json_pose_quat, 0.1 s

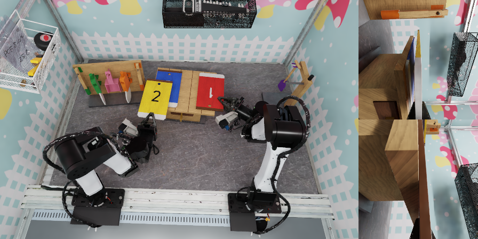R 406 -179 132, 57 82 0, 0 0 100, 4. L 303 110 151, 99 -10 -1, 1 -1 100, 4. Camera -139 -19 922, 48 2 -87, 4 -100 0
{"right": {"position": [0.406, -0.179, 0.132], "rotation": [0.210, 0.209, 0.674, 0.676], "gripper": 0.004}, "left": {"position": [0.303, 0.110, 0.151], "rotation": [0.520, 0.529, 0.473, 0.475], "gripper": 0.004}}

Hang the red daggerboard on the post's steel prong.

{"right": {"position": [0.405, -0.181, 0.138], "rotation": [0.211, 0.212, 0.675, 0.674], "gripper": 0.000}, "left": {"gripper": 0.000}}
